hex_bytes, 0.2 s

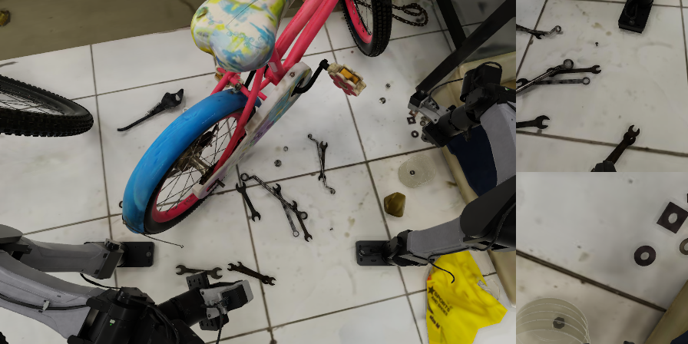R 484 762 273, 2 100 7, 78 -6 63, 20. L -37 631 -99, 73 63 27, 34 1 -94, 0. Camera 874, 1 98 21, 100 -1 0

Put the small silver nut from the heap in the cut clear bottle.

8C686C81680182186DC97800800800800800800FFF
